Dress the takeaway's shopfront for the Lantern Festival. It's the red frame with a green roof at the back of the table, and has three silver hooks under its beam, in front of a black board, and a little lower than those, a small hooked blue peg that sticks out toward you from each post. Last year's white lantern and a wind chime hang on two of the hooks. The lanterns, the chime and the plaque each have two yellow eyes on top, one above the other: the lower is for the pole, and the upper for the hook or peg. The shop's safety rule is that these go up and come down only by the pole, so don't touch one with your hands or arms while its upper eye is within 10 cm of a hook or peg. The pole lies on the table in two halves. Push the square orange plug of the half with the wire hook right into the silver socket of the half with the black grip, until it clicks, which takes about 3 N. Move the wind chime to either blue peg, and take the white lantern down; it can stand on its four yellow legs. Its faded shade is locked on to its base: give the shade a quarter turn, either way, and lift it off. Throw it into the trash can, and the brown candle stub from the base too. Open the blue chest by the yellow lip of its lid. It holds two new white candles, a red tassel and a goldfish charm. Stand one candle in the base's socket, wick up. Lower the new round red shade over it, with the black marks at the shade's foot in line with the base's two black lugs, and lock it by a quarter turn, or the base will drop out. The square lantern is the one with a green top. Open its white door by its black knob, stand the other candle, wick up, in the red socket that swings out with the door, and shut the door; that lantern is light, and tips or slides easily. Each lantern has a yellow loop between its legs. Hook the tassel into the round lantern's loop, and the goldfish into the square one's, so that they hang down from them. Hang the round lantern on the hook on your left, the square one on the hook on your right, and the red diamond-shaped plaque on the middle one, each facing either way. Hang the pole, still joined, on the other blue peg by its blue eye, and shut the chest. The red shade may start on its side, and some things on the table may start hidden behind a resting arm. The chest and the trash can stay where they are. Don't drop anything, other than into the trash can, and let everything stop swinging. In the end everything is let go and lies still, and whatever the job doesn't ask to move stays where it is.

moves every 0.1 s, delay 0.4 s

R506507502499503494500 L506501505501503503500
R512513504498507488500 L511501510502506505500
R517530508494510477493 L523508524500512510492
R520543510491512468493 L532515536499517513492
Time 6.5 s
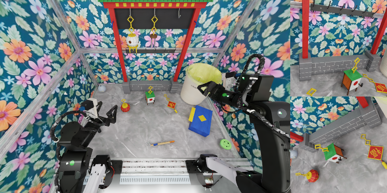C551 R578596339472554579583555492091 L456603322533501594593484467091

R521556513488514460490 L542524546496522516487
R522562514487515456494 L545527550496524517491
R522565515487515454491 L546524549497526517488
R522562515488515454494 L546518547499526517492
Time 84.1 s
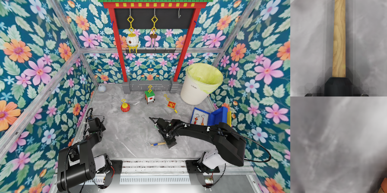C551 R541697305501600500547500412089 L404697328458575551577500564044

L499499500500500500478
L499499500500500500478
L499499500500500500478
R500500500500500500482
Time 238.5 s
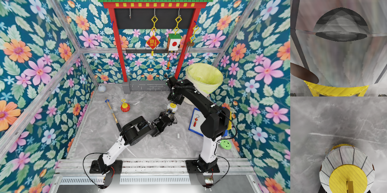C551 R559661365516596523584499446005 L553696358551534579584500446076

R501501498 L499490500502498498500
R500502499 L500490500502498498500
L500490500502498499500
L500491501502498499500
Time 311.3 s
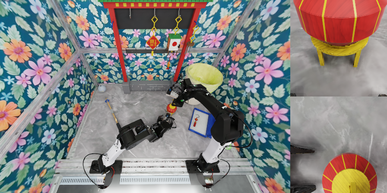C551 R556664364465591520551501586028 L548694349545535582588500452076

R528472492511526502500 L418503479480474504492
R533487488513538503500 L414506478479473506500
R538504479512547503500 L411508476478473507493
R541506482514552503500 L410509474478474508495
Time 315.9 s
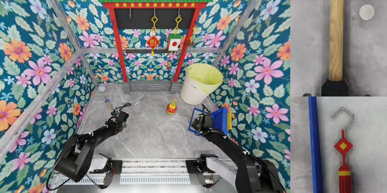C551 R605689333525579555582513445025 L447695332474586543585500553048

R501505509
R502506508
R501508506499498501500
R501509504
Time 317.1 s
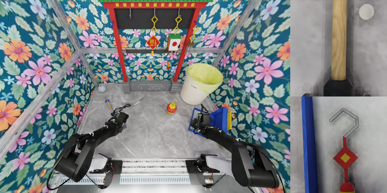C551 R607695337525580555582513445025 L447697331474587543585500553048

R499500503
R499499503
R500499502
hold
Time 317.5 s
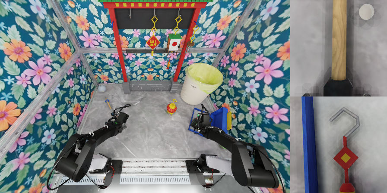C551 R607695337524580555583513445025 L447697331474587543585500553048

hold
hold
hold
hold
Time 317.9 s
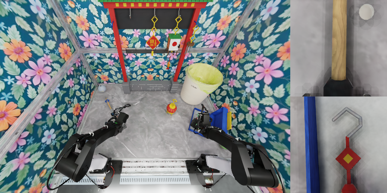C551 R606695338523580555583514446025 L447697331474587543585500553048

R500499500500500499474 L500499500500500500460
R500499500500500499474 L499499500500500500460
R501499500500500499486 L500499500500500500472
R500499500500500499486 L500499500500500500478
R500499500500500499486 L500499500500500500478
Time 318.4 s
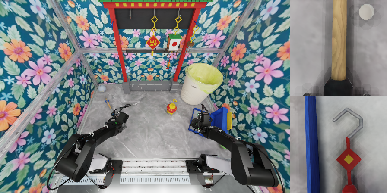C551 R606695338522580555583514446019 L447697331474587543585500553038

L500499500499500500478
hold
hold
hold
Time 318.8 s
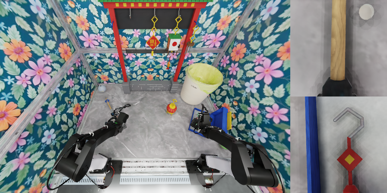C551 R606695338522580556583514446014 L447697331474587543585500553024

hold
hold
hold
hold
hold
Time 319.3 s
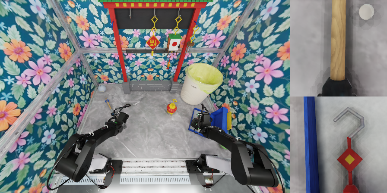C551 R607695338523580555583513446014 L447697331474587542585500553024

R500495496497500501490 L498494495498500501490
R500490491494500501490 L496488489495500502490
R501473494495499501490 L499472483497503502490
R500461496497498501490 L503459478500506501490
R491454494503494501490 L509458464507512500490
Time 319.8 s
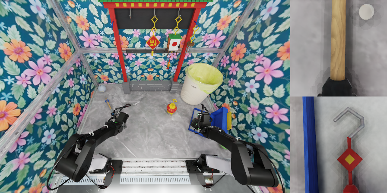C551 R607695338523580555583513446014 L447696331473587542585501553024

R481453488508491501490 L515462453511518500490
R469454476513486500490 L521476445512521500490
R460451472518482500490 L522487444510520502490
R457451470521481499490 L529495451509520503490
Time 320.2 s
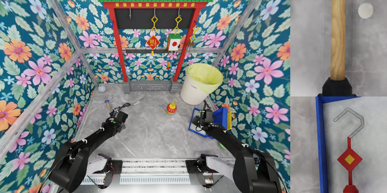C551 R607684339523579556584513447014 L447688327475588541586501550024

R459456469520482498490 L534496458509520503490
R461462472518484497490 L540498462509521502490
R465462475518486497490 L545497466509522500490
R472472482513489499490 L551496468509523498490
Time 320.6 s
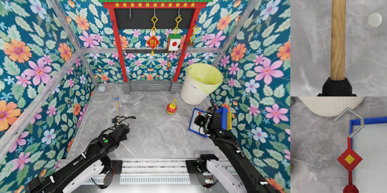C551 R598662335515564576590523463014 L460678310496582558597490521024

R480476488510491501490 L557492469509525496490
R492486496506497501490 L564489468508526494490
R498492499503500501490 L567488467508528493490
R499496500 L563489472507525494490
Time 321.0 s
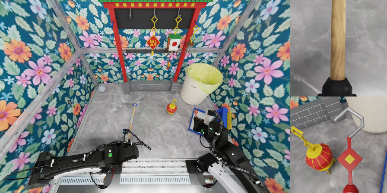C551 R582646325495542591596527493014 L475679293513581557599494486024

R500497501 L559489476507523495490
R500496501 L550489496506512496490
R499496501 L543490510505504498490
R499497501 L531492519504497498490
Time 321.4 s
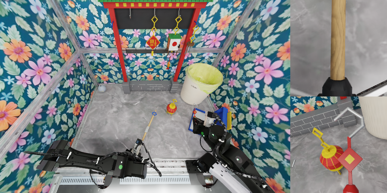C551 R579642323490537592596527499014 L492681281528581552590497456024

R499497501 L522492523504494498490
R499498501 L514493515503496497490
R499497501 L510493509503498497490
R499498501 L508493504502500497490
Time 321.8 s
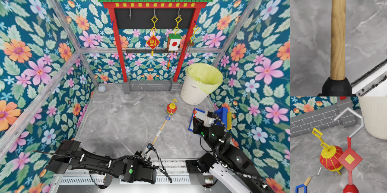C551 R579642323490537593596527499014 L505680279532580551584501446024

R499498501 L507493503502500497490
R499498501 L507493503502500497490
L506494503502500497490
L505495503502500497490
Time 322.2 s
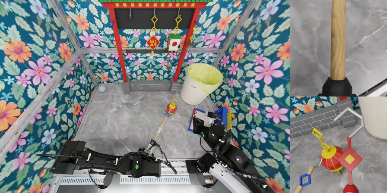C551 R579641323491537593596528499014 L508680283529580553586502450024

L504496503502500497490
L502496503502500498490
L501497502
L500498502
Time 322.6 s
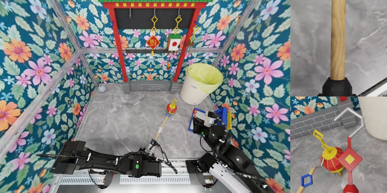C551 R579641323490536593596528499014 L509680283530579553586501449024

L499498502
L499498501
hold
hold
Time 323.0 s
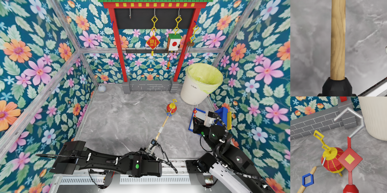C551 R579641323490536593596528499014 L510679283532578553586500449024

hold
hold
hold
hold
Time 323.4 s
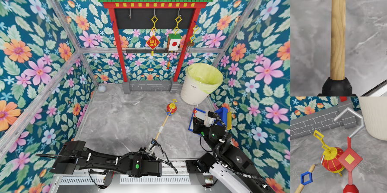C551 R579641323490536593596528499014 L510679283532578554586501449024

hold
hold
L496501500
L494501501
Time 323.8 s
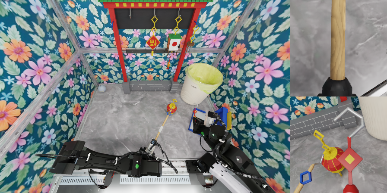C551 R579641323490536593596528499014 L510678283532577555586500449024

L494501501
L494503500
L499505502500499502490
L504505504500498502490
L510504507500497503490
L515503509500496502490
L519499510500496501490
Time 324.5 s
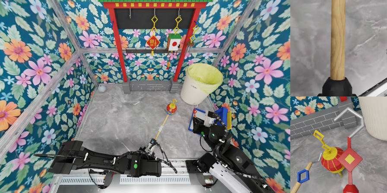C551 R579641323490536593596528499014 L510677284533577555586498449024

L519498510500496500490
L519496510500496500490
L518496509500496499490
L513497506
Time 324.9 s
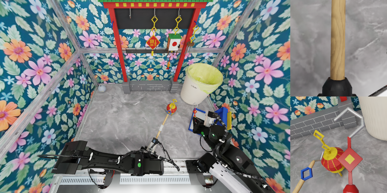C551 R579641323490536593596528499014 L512678285530578556588501452024

L510495506500498499490
L510493506500498498490
L510489505500498496490
L509487504500499495490
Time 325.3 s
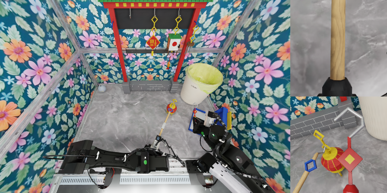C551 R579641323490536593596528499014 L518676288529577557589500455024

L507490502500499496490
L506492502500499497490
L506492502500499496490
L506492502500499496490
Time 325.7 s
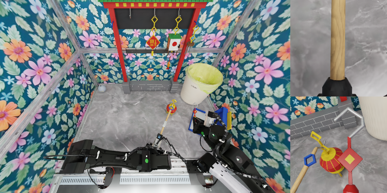C551 R579641323490536593596528499014 L520674289530576557590497456024

L506493502500499496490
L506493502500499496490
L506493502500499497490
L505494501500500497490
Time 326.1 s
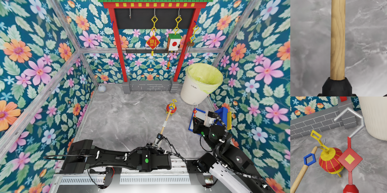C551 R579641323490536593596528499014 L520673289530576557590497456024

L504496501
hold
hold
hold
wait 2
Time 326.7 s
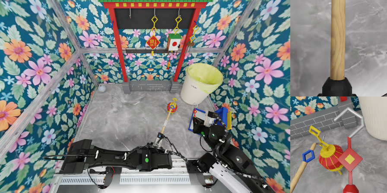C551 R579641323490536593596528499014 L521671290532576557590495457024

hold
hold
hold
L497500499500500502490
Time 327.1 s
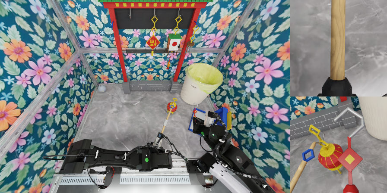C551 R579641323490536593596528499014 L521671290532575557590494457024

L495498499
L494491499500500504490
L493484500500500504490
L493472501501500504490
L492465503502499503490
L488457508505499503490
L485453514507498503490
R499488506506504502490 L481449520510496504490
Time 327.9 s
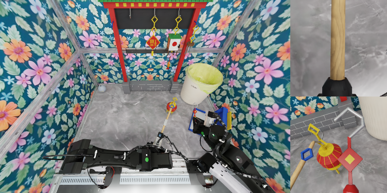C551 R579641323490536593596528499014 L521669290531576557590496457024

R498475512513507503490 L480445523512495503490
R484458521521509505490 L479444524513495503490
R474446528526510508490 L478445524513495504490
R463439532529509509490 L478445525513495504490
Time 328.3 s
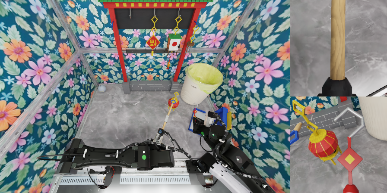C551 R579641323490536593596528499014 L520655291533574559590494457024

R462435532531510510490 L479446524513495504490
R462431531533510509490 L479446524513495504490
R462429528534509509490 L480446523513495504490
R463428527534508509490 L481446523512495503490
